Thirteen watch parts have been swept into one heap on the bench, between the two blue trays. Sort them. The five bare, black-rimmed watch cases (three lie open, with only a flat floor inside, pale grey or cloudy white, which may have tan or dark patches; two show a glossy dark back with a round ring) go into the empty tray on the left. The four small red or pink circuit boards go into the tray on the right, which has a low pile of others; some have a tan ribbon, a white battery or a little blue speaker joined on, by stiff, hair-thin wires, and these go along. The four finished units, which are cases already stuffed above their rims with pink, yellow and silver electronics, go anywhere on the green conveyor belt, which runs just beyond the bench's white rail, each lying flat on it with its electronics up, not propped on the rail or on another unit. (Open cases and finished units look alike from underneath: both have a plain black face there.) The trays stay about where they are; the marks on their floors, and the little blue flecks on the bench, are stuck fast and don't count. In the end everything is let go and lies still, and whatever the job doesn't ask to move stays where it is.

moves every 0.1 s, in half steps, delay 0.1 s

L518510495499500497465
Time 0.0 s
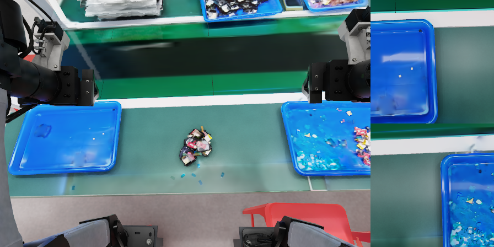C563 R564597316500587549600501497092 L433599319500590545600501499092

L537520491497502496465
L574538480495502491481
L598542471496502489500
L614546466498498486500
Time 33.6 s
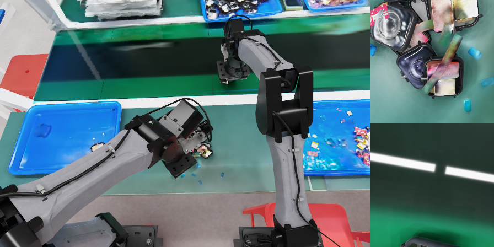C563 R529675383496596527599500516058 L486654300511597520558510419057

R498502499500500500511
R500502500500500500506
hold
hold
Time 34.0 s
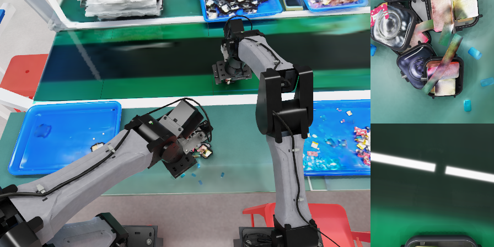C563 R529675383496596527599500516080 L486654300511597520558510419057

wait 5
R500498500
R500496500
R500476496 L508518502504498497495
R502456492 L518534504509496495495
R521424470498500499500 L526552510515494492495
R542394449494502499500 L534554523519490487500
R575380421490504498500 L533546533519490487500
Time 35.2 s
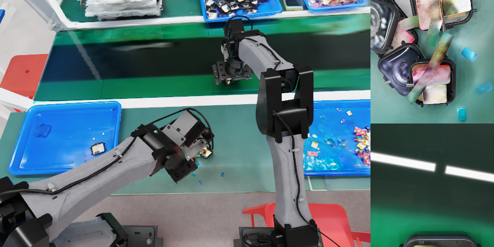C563 R530675382496597526599500516080 L487661298510597521558511419052

R600374402488506497500 L532534540517492488500
R613388388486506498500 L528520538514494489500
R613410383482504496500 L522514533511494492500
R607426378479502497500 L517510526508496493500
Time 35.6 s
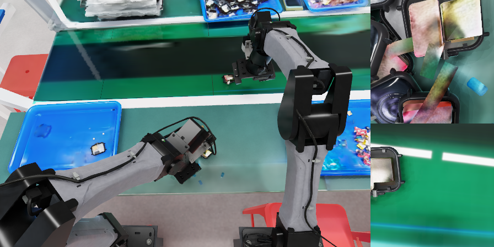C563 R546662370498598520599500510080 L490668301512596525560513421051

R601432376478500496500 L512510521507496495500
R588434385479500497500 L507508517506496496500
R579432396484498497500 L506506516504496495500
R557440414487496496500 L505502513504496497500
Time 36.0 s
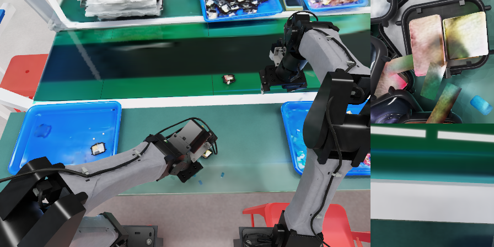C563 R564657356500599511600499505080 L491670302513595527560513421051

R538446425488496497500 L505500513504496497500
R517454446490494498500 L504498511
R505460456493494497500 L503498512
R499462464495496497500 L504498511
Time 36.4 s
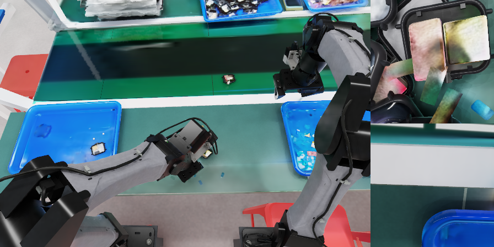C563 R571654350500600507600500505080 L491671302514595527560513421051

R498462468 L502498510
R499462471 L501498507
R499462471 L502498505
R500464473
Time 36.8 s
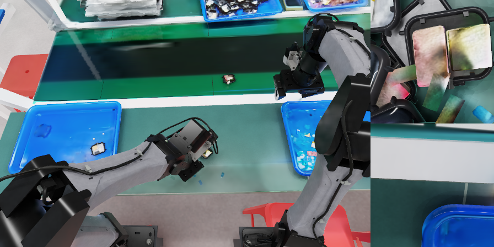C563 R571653348500600506600500506080 L492671303514595528561514422051

R499476479
R500492487
R501504494
R503508499
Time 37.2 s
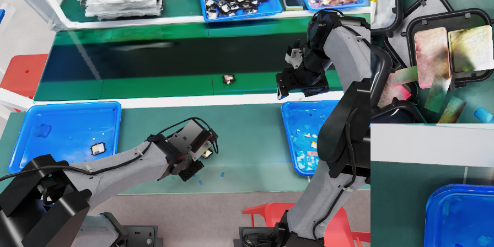C563 R570649345500600506600500507080 L492671303514595528561514422051

R502506501
R501506503
R501506503
R501506503
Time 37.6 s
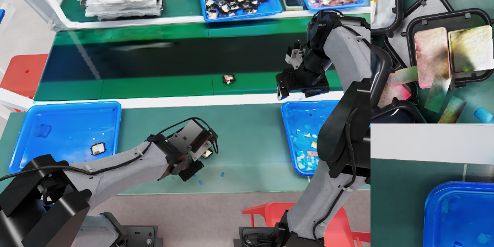C563 R571649345500600505600499507080 L492671303514595528561514422051

R501506503
R499506502
R499506502
R499506502
R501506503 L500498500500500500495
R501506503 L500498500500500500495
R501506503 L500498500500500500490
R499506502 L500498500500500500490
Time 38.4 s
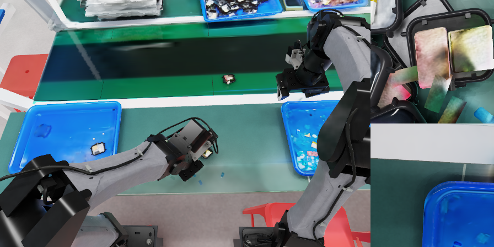C563 R571649345501600505600499507080 L492671303514595528561514422045

R499504502 L499498502500500500490
R501504503 L499498502500500500490
R501504503 L500498500500500500490
R500504504 L500498500500500500495
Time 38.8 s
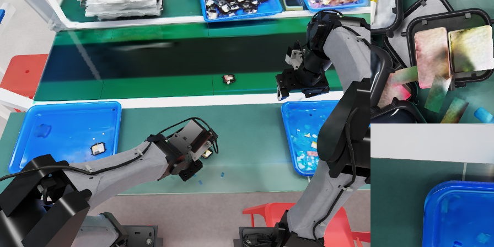C563 R571649345501600505600499507080 L492671303514595528561514422038

L500498500500500500495
L500488500500500500495
R501498503 L499476497500500500505
R501498503 L495452496
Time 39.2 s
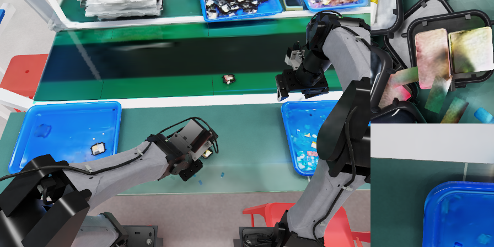C563 R571650345500600504600499507080 L492671304514595528561514422037

R501498503 L491432491
L486402498498486495500
L481384502495472493500
L472372511486458491500
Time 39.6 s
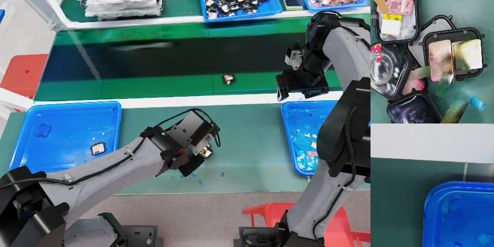C563 R571650345500600504600499507080 L493659305516594530564514424037

L464368514482450491500
L461380508480450491500
L461398497477454491500
L467434486476464495500
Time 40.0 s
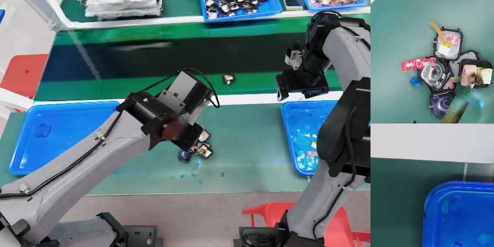C563 R571650345500600504600499507080 L491635313515593534580508441037

L474458481475474497500
L483490476478484500500
L490506475480492499500
L495510478485496499500
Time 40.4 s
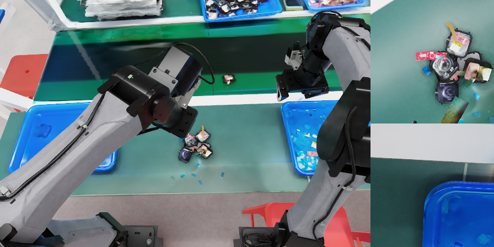C563 R571650345500600504600499507080 L487626314512594532588505452037

L499508484488498497500
L502506487491498496500
L503504488491500496500
L502504490493500497500
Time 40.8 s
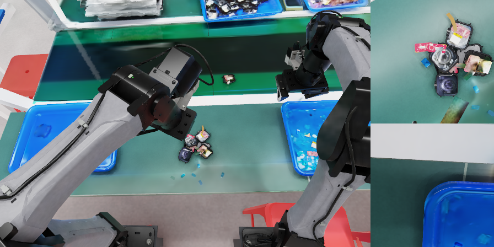C563 R571650345500600504600499507080 L487627313511595529588504453037

L501502494
hold
hold
hold
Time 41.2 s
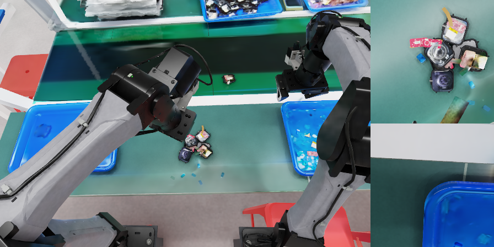C563 R571650345500600504600499507080 L487628312513596526588501453037

hold
hold
L490510522500496500500
L480520542499494502500
R478500496499510502495 L461538581497488501500
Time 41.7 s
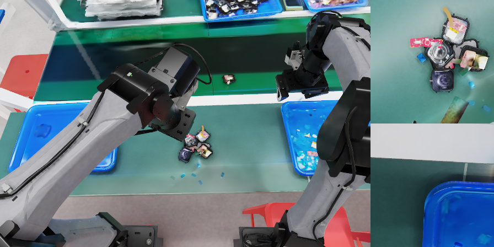C563 R571650345500600504600499507080 L486628313512596525589501455037

R454502489496522503495 L453550613498486499500
R413504478492544503490 L448556637501486498500
R376500472489562504490 L448558646501486498500
R352494467488578501490 L451556649504488497500
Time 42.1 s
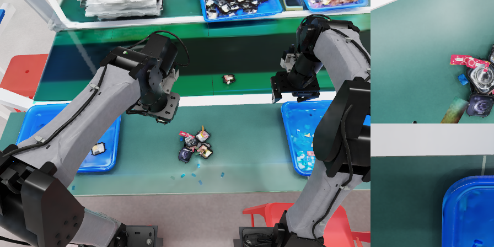C563 R566652343500600501600500500073 L476637326507598520594500467037

R347490458487590500490 L450556651505488498500
R350490448483598499490 L446558649504488500500
R349492439477604498490 L445560649502486501500
R349494435475606497490 L442562645502486501500
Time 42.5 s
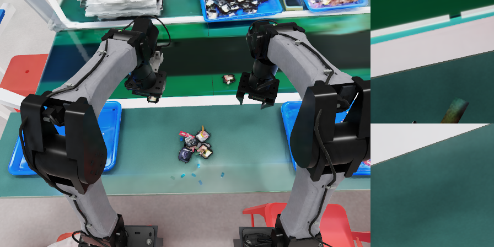C563 R538653340500600497593499463056 L465648353504598518598500481037

R348498438471608495490 L439566637499484502500
R346506442469608494490 L444570613495486502500
R346512438466606493490 L450574596492486503500
R362510436465598490490 L466580553489492504500
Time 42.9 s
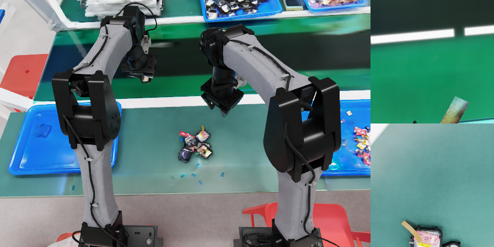C563 R513653334499600492569495427041 L455658378502598522600500492037

R379506438466592488492 L478584523489496504500
R413502445468576487500 L489574495488500503500
R440502449471562486500 L495558496494502504500
R473500454475542488500 L495540496
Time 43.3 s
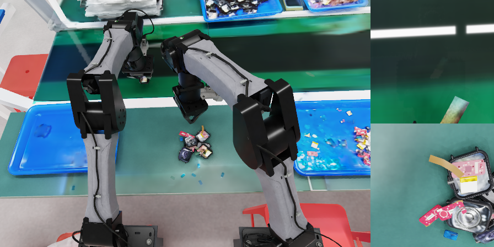C563 R493655330496599485538488408032 L451669384502598518600499494037

R493498459477528489500 L495532497
R504498464479516492500 L496524498
R504500469481510493500 L496522498
R504502469483508494500 L495522497
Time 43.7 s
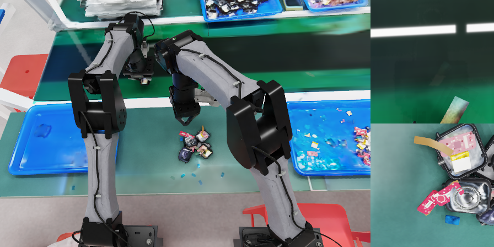C563 R490655328496598483526485405032 L451671383502598518600499494037

R504502469483506494500 L495522496
R504502473485504495500 L495518496
R504500478488502497500 L496512498
R503498484493500497500 L497506501
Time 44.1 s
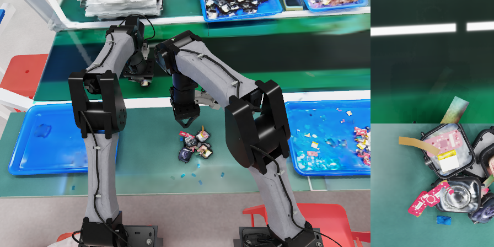C563 R490655326497598478523480405032 L451673383501599517600499494037

R502496490 L497504501
R500498496 L498504499
L498504499
L499504497
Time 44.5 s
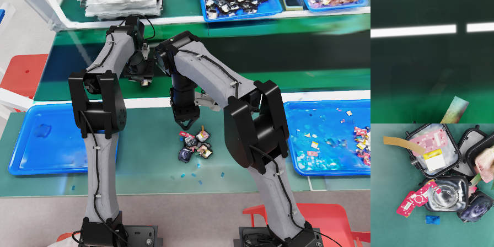C563 R490655324498597476522477405032 L451673383502598518600500494037

L499504497
L499504497
L499502497
hold
hold
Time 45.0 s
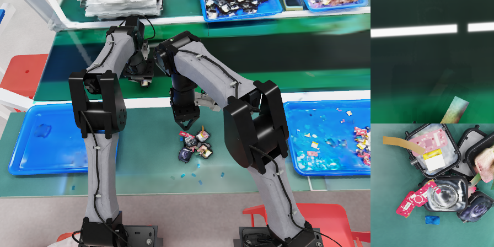C563 R490655324498597475522476405032 L451673383501598517600500494037

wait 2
R491516496 L501500498498500499514
R483534490 L501502498498500499514
R476556484503500504500 L500480496498500499510
R474570485505500504500 L500454496
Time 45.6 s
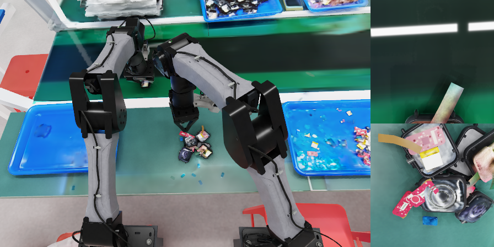C563 R490657322499597474523475406032 L451674383501599517600500494050

R476564495508502506500 L484420473497500501500
R477548507511502510500 L470392452
R480534510511504510500 L443388415495500502500
R484528510509502509500 L420374393496502503500
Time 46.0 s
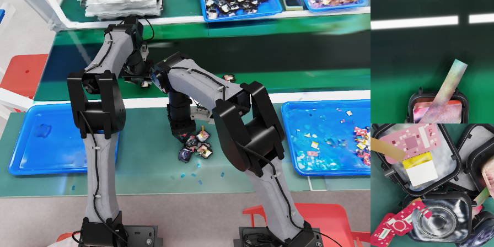C563 R488666319501596473523474406032 L449671378500599512600501493051

R485520508509502509500 L410376386499502502500
R488518506507502508500 L410394386499504502500
R489514504506502505500 L425418393497506501500
R489510504506502505500 L436432401496508500500
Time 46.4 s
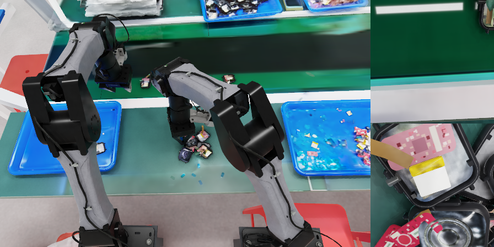C563 R487670319500597474523475406032 L434658361499600507600502495051

R491506505506502505500 L456442426497508501500
R494506504505502504500 L470444442500508500500
R496504505505502504500 L487452463502506501500
R494502504505502504500 L497458474
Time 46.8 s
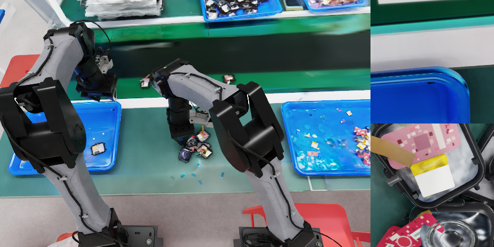C563 R487671319499597475523476406032 L426654351499600504600502493051

R494502504505502504500 L501462483
R496502505505500504500 L501462485
R496500505505500504500 L501462485
R496496505505500504500 L502466487
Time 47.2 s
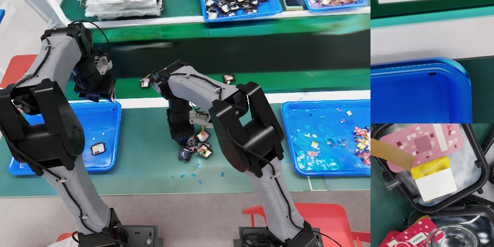C563 R487671319499597475523476406032 L426653350499600503600502491051

R496492505 L500476491
R496490503 L500492496
R496488503 L499504497
R499488502 L498506499
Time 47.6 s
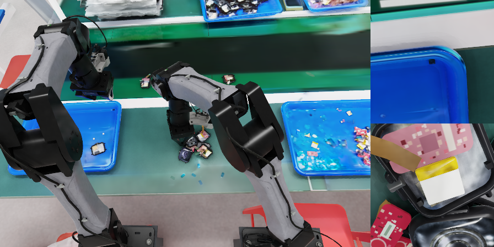C563 R486673319498597476523477405032 L426648348498600506600502491051

R499488502 L499506502
R500490500 L499506502
R500494500 L501506503
L501504503
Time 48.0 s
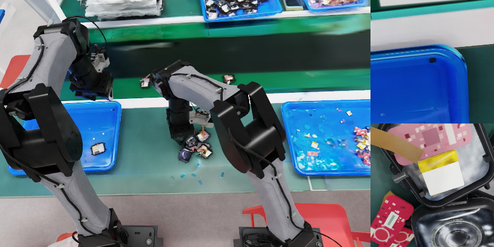C563 R486671319497597477523479405032 L426648348498600505600502491051

L501504503
L501504503
L501504503
L501504503
R501502498498500499495 L501504503
R501502498498500499495 L501504503
R501502498498500499490 L501504503
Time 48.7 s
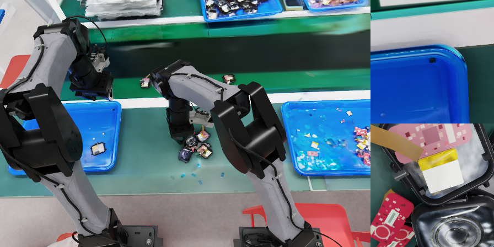C563 R486671319497597477523479405029 L426648348498600505600502491051

R501502498498500499490 L501504503
R501502498498500499490 L501504503
R501502498498500499491 L501504503
R501502498498500499492 L501504503
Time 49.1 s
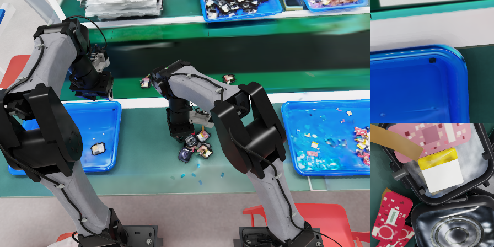C563 R486671319497597477523479405015 L426648348498600505600502491051

R503502499498500499494 L501504503
R503502499498500499495 L499504502
R503502499498500499495
hold
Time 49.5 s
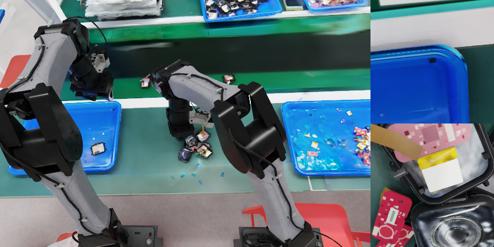C563 R486671319497597477523479405001 L426648348498600505600502491051

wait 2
R503502499498500499505
R502490501
R503480504
R503458504504496497500
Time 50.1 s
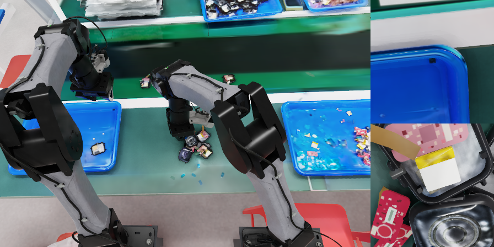C563 R486670319497597477523478405000 L426648348498600505600502491051

R505444503507492495500
R511430492519478487500
R511414485533464482500
R516398472544450472500
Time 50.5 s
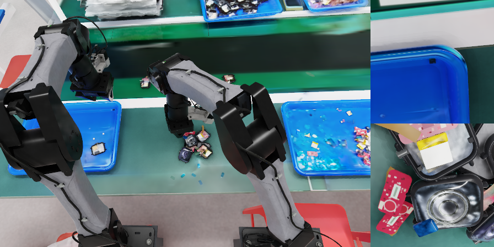C563 R485665319499598479526480406000 L426648348498600505600502491051

R523388466551444467500
R534402465548448461500
R542420473544454459500
R544444488536464462500
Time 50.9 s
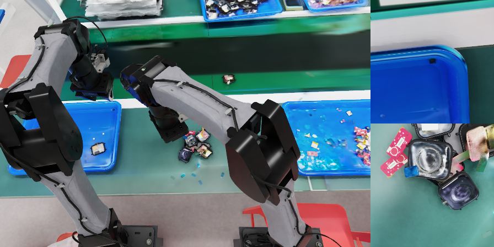C563 R484649312511599501549495413000 L426648348498600505600502491051

R542456496529472467500
R535468506523482475500
R529476509517488484500
R523480511514492489500
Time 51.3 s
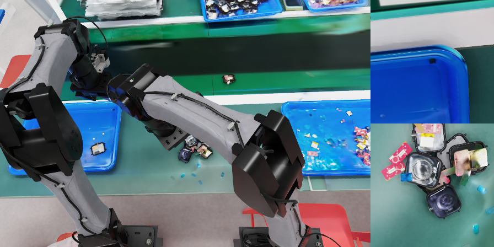C563 R486644310522597512559497419000 L426648348498600505600502491051

R520482509513494491500
R518484509512494493500
R518484509512496493500
R512484508511496496500
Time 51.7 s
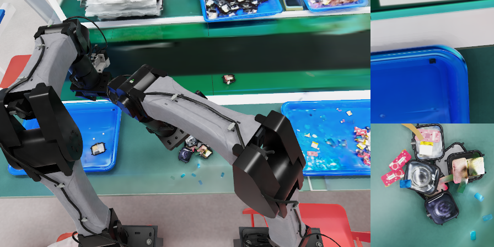C563 R487643310524596514560496420000 L426648348498600505600502491051

R505488507508496497500
R503496504
hold
R499504502
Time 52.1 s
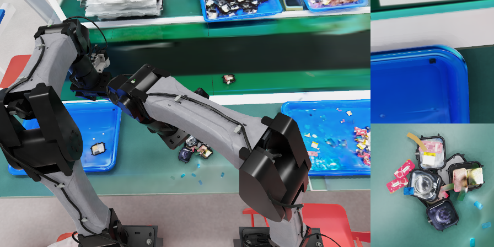C563 R489641311525595519562499421000 L426648348498600505600502491051

hold
hold
hold
R497502501
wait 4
R502506501495490502540
R504508500490480502540
R511514501481458502539
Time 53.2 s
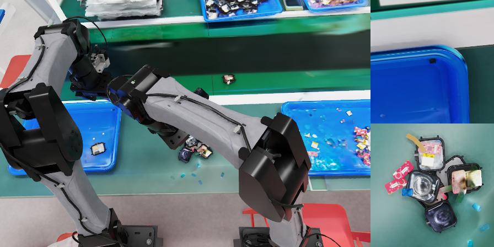C563 R490642311527595518564497423028 L426648348498600505600502491051

R513514502475442506516
R515514505471428510509
R514516507469420514500
R509518504469414518500
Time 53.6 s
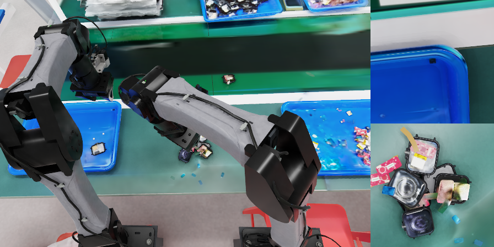C563 R494644311525596513582486444055 L426648348498600505600502491051

R505520504469410518500
R505520504472406522500
R504520506473406525500
R505520504474406527500
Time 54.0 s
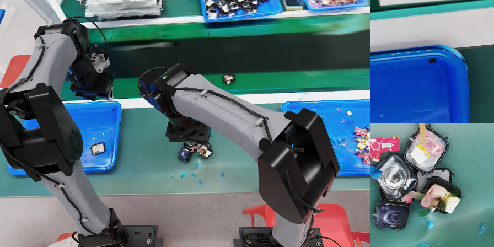C563 R499648311519598504597482485055 L426648348498600505600502491051

R501518507477404529500
R499518506478404532500
R499518506482404533500
R498514508484412534500
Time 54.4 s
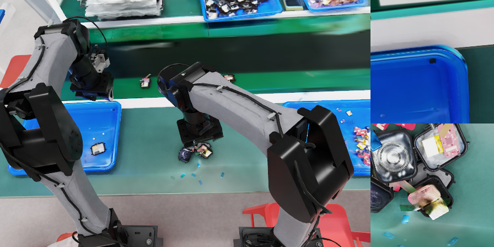C563 R503652311511599495595490530055 L426648348498600505600502491051

R497512507488418534500
R489506508492434531500
R486504507494448531500
R481500507497468525500
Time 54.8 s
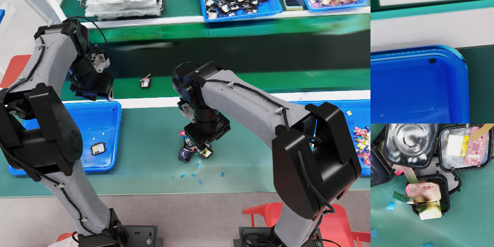C563 R506655311506599489580502560055 L426648348498600505600502491051

R481498507499482521500
R481496507500492518500
R481496507501498516500
R481496507501502516500
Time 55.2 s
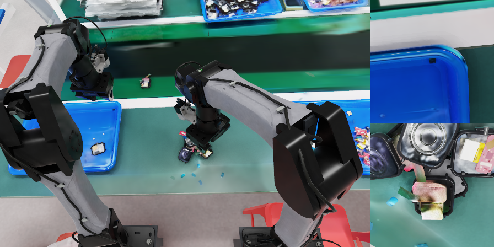C563 R505655311503599487570507571055 L426648348498600505600502491051

R481496507501502516500
R483496507502502514500
R488496506502502510500
R492498503
